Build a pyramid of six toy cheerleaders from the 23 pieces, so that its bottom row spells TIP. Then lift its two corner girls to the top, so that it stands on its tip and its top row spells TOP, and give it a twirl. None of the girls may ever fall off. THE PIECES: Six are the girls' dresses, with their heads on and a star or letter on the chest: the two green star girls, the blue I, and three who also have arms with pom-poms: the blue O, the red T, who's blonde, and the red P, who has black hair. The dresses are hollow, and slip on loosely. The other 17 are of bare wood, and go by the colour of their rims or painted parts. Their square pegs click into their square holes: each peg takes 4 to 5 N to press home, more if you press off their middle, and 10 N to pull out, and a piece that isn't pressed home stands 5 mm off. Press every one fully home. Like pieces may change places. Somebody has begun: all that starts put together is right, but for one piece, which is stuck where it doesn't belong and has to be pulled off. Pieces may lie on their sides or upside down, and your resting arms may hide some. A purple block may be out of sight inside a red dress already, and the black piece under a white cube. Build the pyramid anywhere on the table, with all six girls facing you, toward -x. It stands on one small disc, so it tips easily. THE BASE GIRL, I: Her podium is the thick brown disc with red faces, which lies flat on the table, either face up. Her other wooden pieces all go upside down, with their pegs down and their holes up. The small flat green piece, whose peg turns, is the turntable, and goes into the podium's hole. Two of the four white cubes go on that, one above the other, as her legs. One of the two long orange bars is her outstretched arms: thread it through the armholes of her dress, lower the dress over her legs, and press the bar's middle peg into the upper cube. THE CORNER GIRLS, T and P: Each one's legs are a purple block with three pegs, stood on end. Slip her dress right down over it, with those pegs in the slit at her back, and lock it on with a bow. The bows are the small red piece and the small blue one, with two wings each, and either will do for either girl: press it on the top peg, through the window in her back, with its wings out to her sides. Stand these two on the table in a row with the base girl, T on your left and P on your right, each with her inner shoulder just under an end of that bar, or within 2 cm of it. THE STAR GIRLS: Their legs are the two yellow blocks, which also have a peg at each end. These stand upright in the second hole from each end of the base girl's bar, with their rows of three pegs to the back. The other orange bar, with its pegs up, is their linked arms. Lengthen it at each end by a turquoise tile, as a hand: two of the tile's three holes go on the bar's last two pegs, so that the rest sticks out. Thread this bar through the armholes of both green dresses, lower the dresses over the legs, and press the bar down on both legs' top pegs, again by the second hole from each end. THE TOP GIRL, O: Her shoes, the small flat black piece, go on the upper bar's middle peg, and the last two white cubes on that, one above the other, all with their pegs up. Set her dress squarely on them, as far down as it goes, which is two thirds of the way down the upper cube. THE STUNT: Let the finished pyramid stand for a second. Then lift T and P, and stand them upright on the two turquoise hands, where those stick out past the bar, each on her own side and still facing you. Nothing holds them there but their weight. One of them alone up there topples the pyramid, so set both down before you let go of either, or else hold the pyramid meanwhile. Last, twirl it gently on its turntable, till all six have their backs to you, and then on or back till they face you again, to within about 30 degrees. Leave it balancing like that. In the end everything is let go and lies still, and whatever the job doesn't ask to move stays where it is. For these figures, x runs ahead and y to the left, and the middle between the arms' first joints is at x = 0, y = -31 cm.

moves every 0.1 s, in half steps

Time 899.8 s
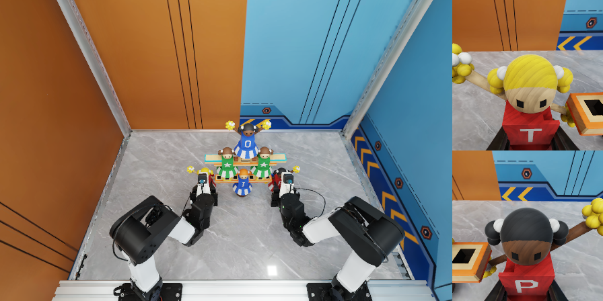C550 R555697378500526597600500500040 L480697380500524597600499500040

R489502498 L513504499
R485500498 L517502499
R490498496 L514500500
R498500496 L507500500
R504502498502506501490 L504500500501500498490
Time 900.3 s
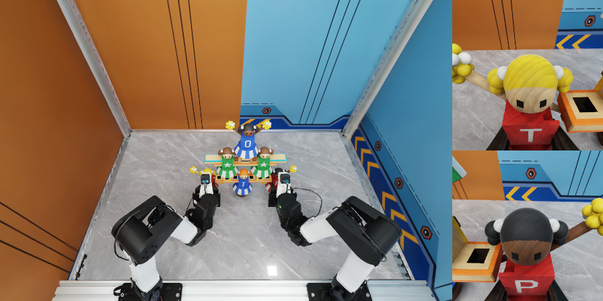C550 R551697378499526597600499502040 L483698379500525597600500500040

R504504498 L504502500
R502504497 L506504499
R502502497 L506502499
R502502497 L506502499
R502502497 L506502499
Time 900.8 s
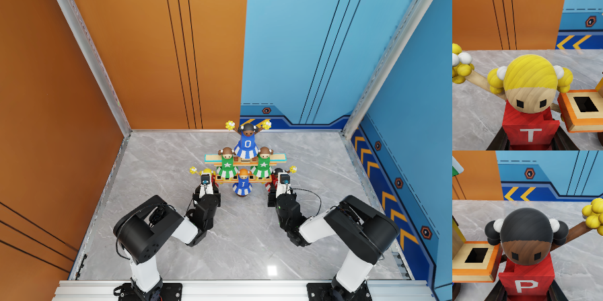C550 R552697379500525597600499500040 L483698379499524597600499501040

R502502497 L506502499
R502502497 L506502499
R502502497 L506502499
R502502497 L506502499
R502502497 L506502499
R502502497 L504502500
R502502497
